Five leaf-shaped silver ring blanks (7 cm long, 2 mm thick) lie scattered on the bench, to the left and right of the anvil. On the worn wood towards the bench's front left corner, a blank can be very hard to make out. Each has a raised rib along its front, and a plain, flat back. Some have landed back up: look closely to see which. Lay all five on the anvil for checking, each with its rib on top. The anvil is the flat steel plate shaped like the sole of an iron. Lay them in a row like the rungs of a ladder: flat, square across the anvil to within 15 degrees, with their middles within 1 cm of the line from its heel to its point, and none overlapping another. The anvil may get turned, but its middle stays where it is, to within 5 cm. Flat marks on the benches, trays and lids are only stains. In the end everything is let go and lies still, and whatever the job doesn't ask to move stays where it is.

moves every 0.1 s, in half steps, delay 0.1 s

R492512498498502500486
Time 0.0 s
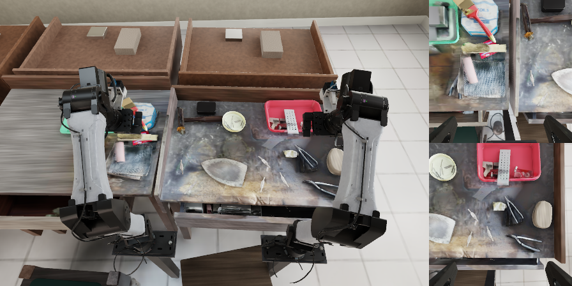C556 R582652364503589545600499497095 L435655368502590543600500496095

R486524493494504502486
R473548487490506502479
R463558478488512503486
R467546478492512502493
R471544481494516502486
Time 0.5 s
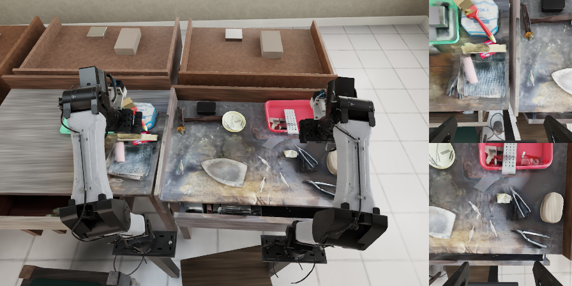C556 R577662362501593537600500497068 L435655368502590543600500496095

R471548483494518502486
R467558480490518504493
R465562480490518504486
R465562480490520504486
R465560480492520502493
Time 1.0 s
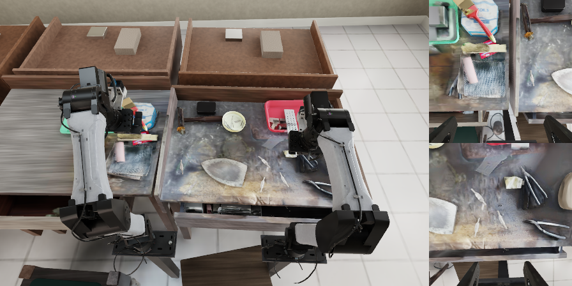C556 R569675358502596527600500492045 L435655368502590543600500496095

R467560480492520502489
R467562482492520504489
R469560483492520504494
R467562482490520504500
R465566484488520501500
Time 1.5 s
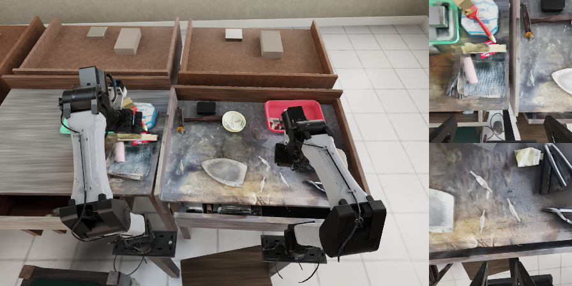C556 R561689354502598518599501484031 L435655368502590543600500496095

R465570484488518501500
R465574482486518501500
R465574482488520501500
R465570484488518503500
R469564487488518503500
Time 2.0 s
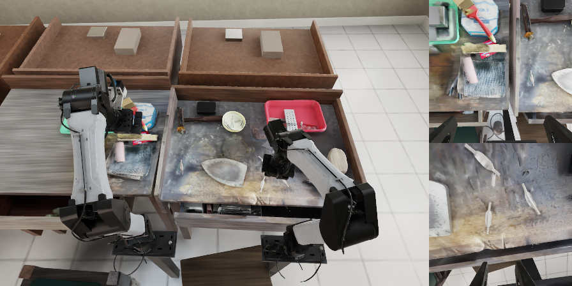C556 R554704350502600508597500477031 L435655368502590543600500496095

R472552489490516504500
R476542489492514504500
R478534489494510504500
R483530487494510502500
R487522487494508502500
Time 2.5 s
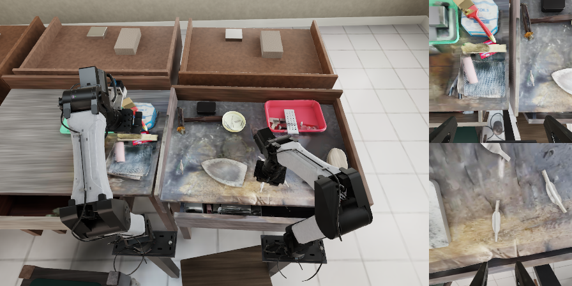C556 R549714349501600503596500471031 L435655368502590543600500496095

R491520488492506502500
R493518486492506502500
R493520484492504500500
R493520482490504500500
R493518484492504500500
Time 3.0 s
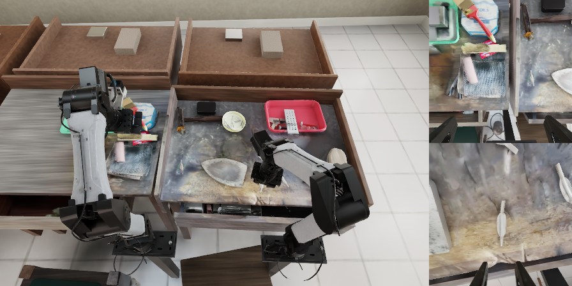C556 R547717349500600502595500469031 L435655368502590543600500496095

R495512484492504500500
R499508484494504500500
R501504486494502500500
R501504484494502500500
R501504484492502498500
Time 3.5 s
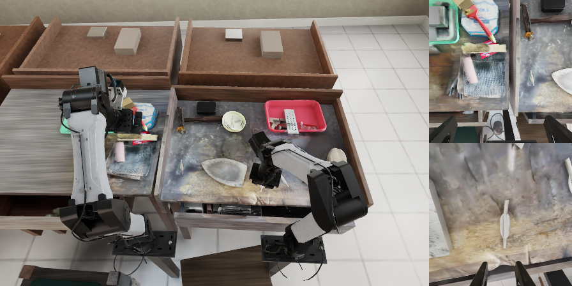C556 R546719349499600501595501468031 L435655368502590543600500496095

R503504484492502498500
R503504484494502498500
R503502488
R502500490
R502498494
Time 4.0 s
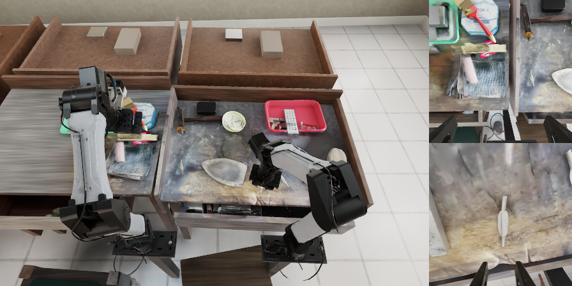C556 R546719348500600499595500467031 L435655368502590543600500496095

hold
hold
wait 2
R500504502
R500510502
R500512502
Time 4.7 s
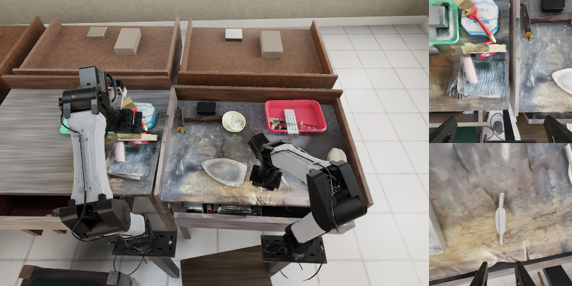C556 R547719347501600498594499467031 L435655368502590543600500496095

R498516506502502502500
R496518508
R498518508
R498520508
R498520510504502502500
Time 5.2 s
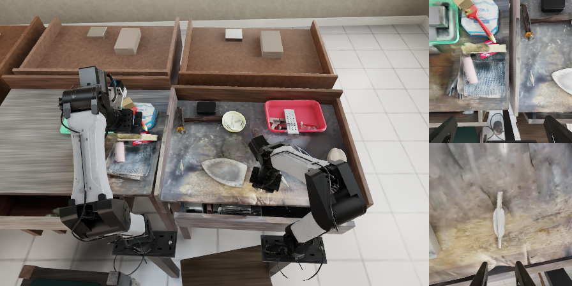C556 R547722346500600498594499467031 L435655368502590543600500496095

R498520510
R498520510
R498520510504504502500
R498520510
R498520510
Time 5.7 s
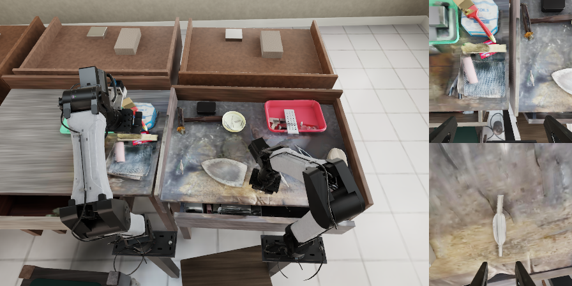C556 R547725346500600498594500466031 L435655368502590543600500496095

R498520510
R498518510
R500520506500502500500
R502520504498502498500
R502520502
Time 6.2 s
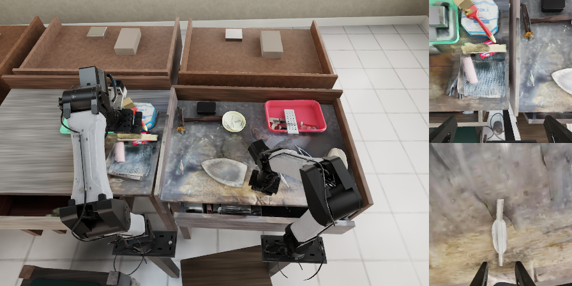C556 R547727346500600499594500465031 L435655368502590543600500496095

R500500500500500500500
hold
R500498500
hold
R500498500500500500470
R500500500500500500470
R500498500500500500489
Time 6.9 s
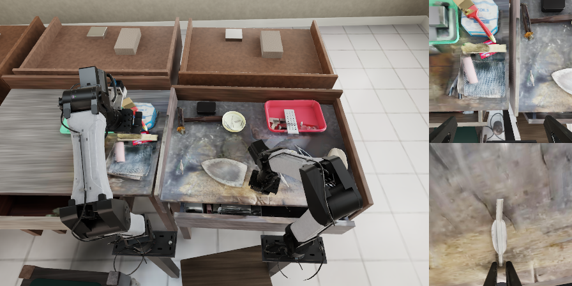C556 R547728346500600498594500465007 L435655368502590543600500496095

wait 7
R500492502
R498486502
R486470509
R471456519
R447454532504498500498
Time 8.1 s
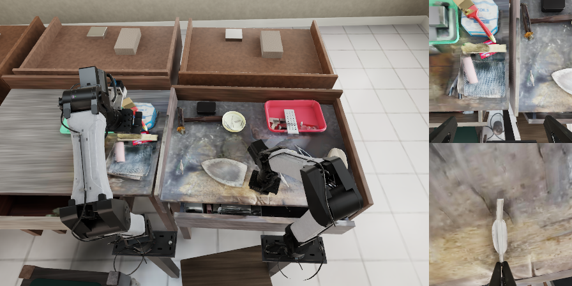C556 R546726346500600497594499466004 L435655368502590543600500496095

R435462531502498500498
R441476523
R451494518496502496498
R461504516496502496498
R465508516
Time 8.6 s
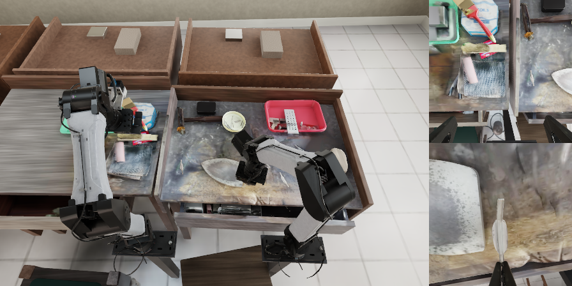C556 R534719351499600500595501469004 L435655368502590543600500496095

R469506519
R473504517
R481504515
R485506513500500498498
R485510511
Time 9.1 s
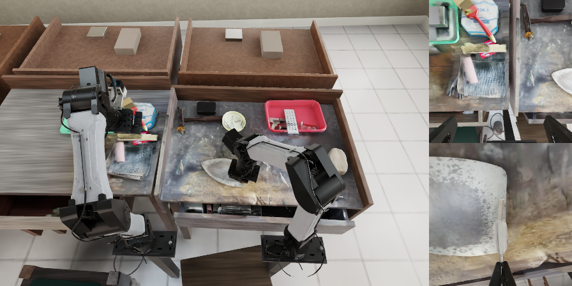C556 R528719353499600499595500469003 L435655368502590543600500496095

R483510513
R481510515
R483508515
R487508513
R493506512
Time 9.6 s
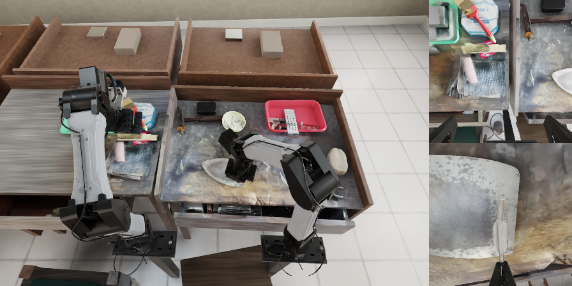C556 R525720354500600498595500470003 L435655368502590543600500496095

R495506512
R495506512
R495504512
R498504510
R498502508
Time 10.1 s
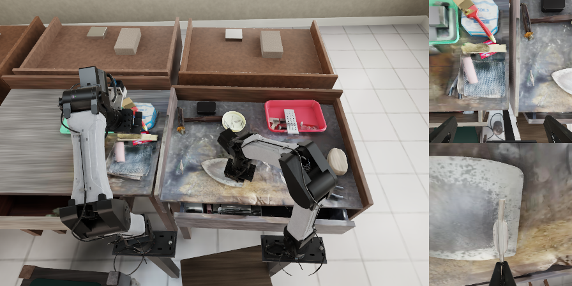C556 R525721354500600498595499469003 L435655368502590543600500496095

R500502506
R500500504
hold
hold
hold
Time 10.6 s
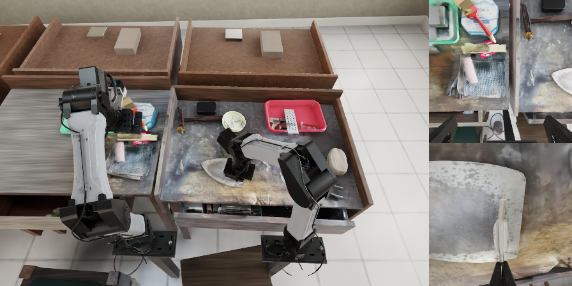C556 R525721355500600499595499469003 L435655368502590543600500496095

R500506502
R500512504
R500514504
R502516504
R504516502
R504516500
R506518496
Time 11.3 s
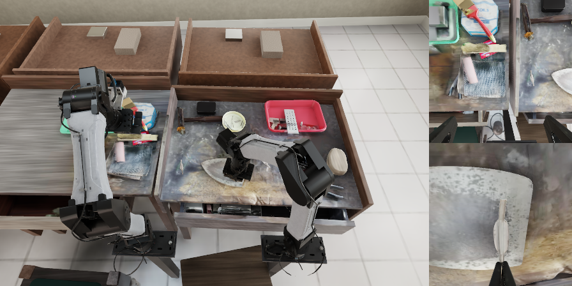C556 R524723357500600500595500469003 L435655368502590543600500496095

R508516492
R508514490
R511512488
R513512489
R513512489
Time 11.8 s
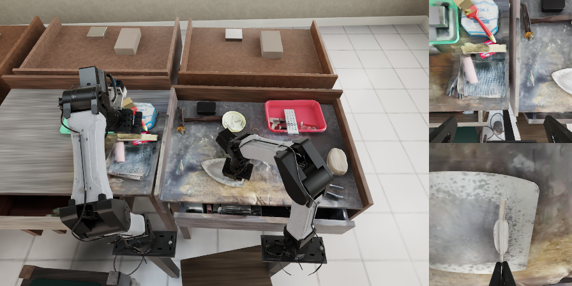C556 R523723357499600501595501469003 L435655368502590543600500496095

R513512489
R511510488
R506506492
R502502496
hold
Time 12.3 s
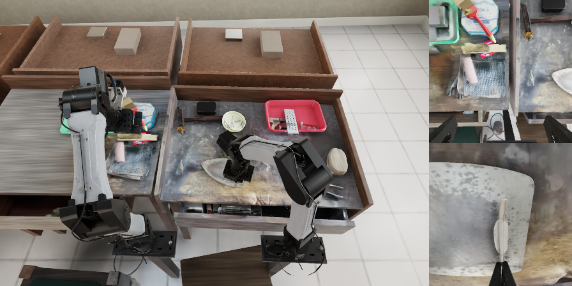C556 R524725356500600499595499469003 L435655368502590543600500496095

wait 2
R500498500
R500496500
R500496500500498500514
R500496500500498502514
R500496500500498500511
hold
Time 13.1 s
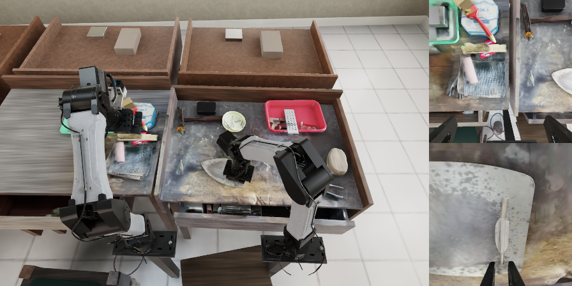C556 R524725356500600499595499470016 L435655368502590543600500496095

hold
hold
R502490500
R502484500
R516470501500494502500
R528456503502488502500
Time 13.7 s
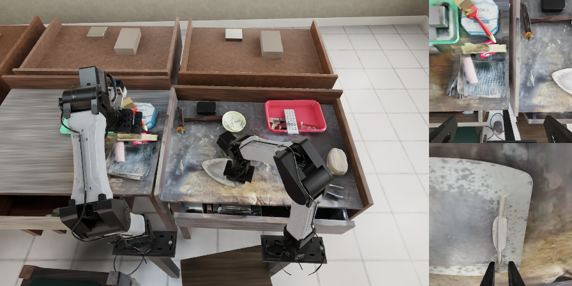C556 R525725355501600498596498471016 L435655368502590543600500496095

R550448504504478504500
R566448501504470504500
R560462495502470502500
R567476487498464500500
R573482485498460500500
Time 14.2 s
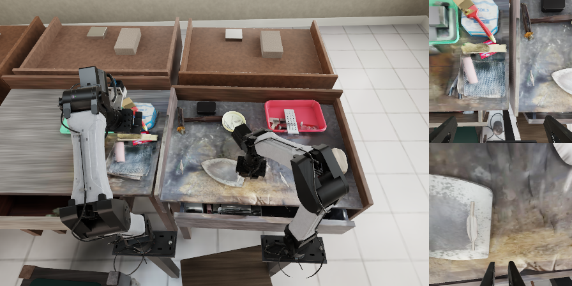C556 R535717356500600500598500481016 L435655368502590543600500496095

R569484489498464500500
R573486489500460502500
R572492491502456502500
R566496491500460502500
R566502493502458502507
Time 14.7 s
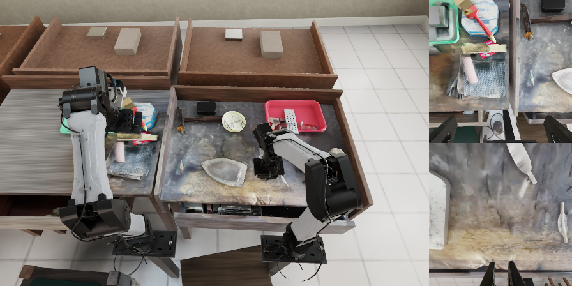C556 R551716354501600498600499501016 L435655368502590543600500496095

R564506497502454502507
R564508495504458502500
R556508503506462504500
R544506506508464504500
R536506508508470502500
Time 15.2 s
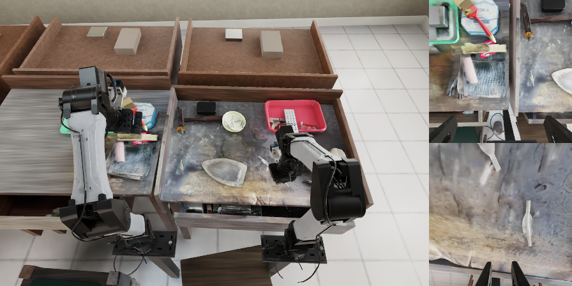C556 R565719352501600495598500521023 L435655368502590543600500496095

R528506507508474502500
R522504509506478502500
R516502509506484502500
R514502509506486502500
R512504507506488502500
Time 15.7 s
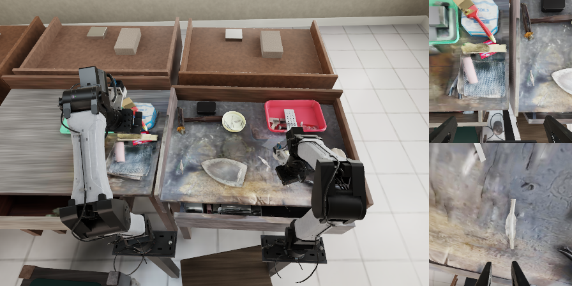C556 R571720352501600496594500533023 L435655368502590543600500496095

R514506505504490502500
R514508503504490502500
R512506505504492502500
R506506504502494502500
R502502504
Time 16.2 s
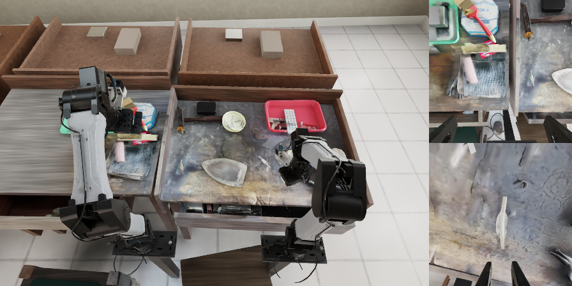C556 R574721352501600497592500538023 L435655368502590543600500496095

R498502504
R498502504
R498502504
R498502504
R498502504
hold
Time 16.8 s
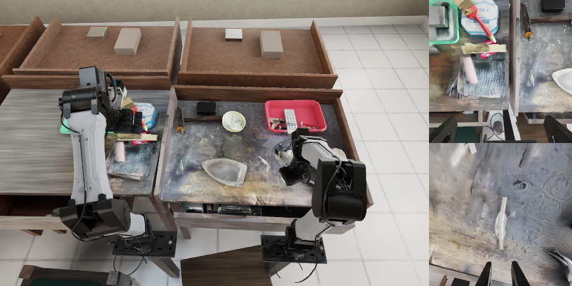C556 R574721352501600498592500540023 L435655368502590543600500496094

hold
hold
hold
R498506500502502502500
R498512498502504502500
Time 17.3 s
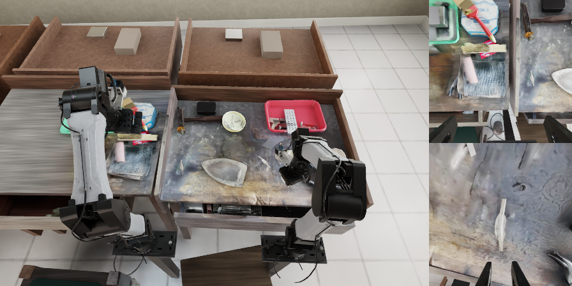C556 R574721353501600498592500539023 L435655368502590543600500496094

R500512498
R500514498502506500500
R500516500502508500500
R500514498502508500500
R500514500502508500500
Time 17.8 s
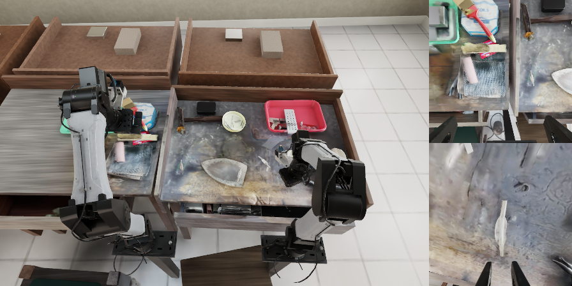C556 R574724352500600499592500539023 L435655368502590543600500496094

R500514502502508500500
R500512502502508500500
R500514500502506500500
R500516500
R500514500
